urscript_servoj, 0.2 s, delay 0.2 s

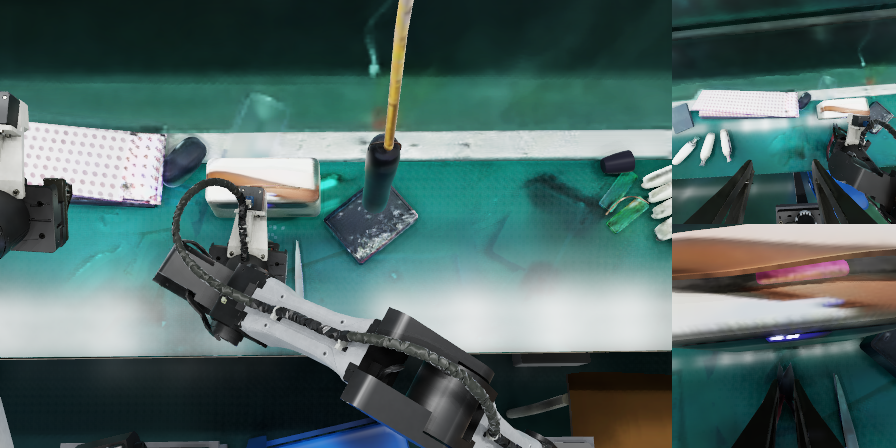R joints 60 123 82 -31 34 61, 308 96 24, 61 -6 -79, -11 -99 -1, 17. L joints 13 76 96 -76 8 15, 297 294 313, 56 -1 -83, -7 -100 -3, 59. Camera 60 -12 1054, 26 0 -97, -1 -100 0
servoj([1.0536, 2.1481, 1.4324, -0.5432, 0.5926, 1.0670]) # right
rq_move(208) # right
servoj([0.2244, 1.3342, 1.6744, -1.3344, 0.1350, 0.2588]) # left
rq_move(93) # left

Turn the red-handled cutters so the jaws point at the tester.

servoj([1.0669, 2.1779, 1.4471, -0.5354, 0.6606, 1.1115]) # right
rq_move(255) # right
rq_move(91) # left
